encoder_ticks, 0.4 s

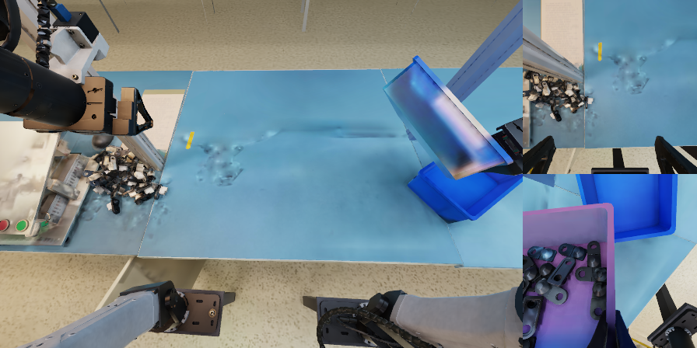R joints -37 95 97 -84 -9 30, 269 -382 225, 20 3 -98, -90 -39 -20, 7. L joints 12 76 98 -83 6 11, 276 251 320, 48 0 -88, -1 -100 -1, 93. Camera 55 3 566, 48 5 -88, 5 -100 -3
1626,3126,3150,1091,1951,2393,7,2185,2917,3162,1101,2113,2173,93

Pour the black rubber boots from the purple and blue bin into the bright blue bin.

1559,3179,3208,997,1921,2691,0,2185,2917,3162,1101,2113,2173,93
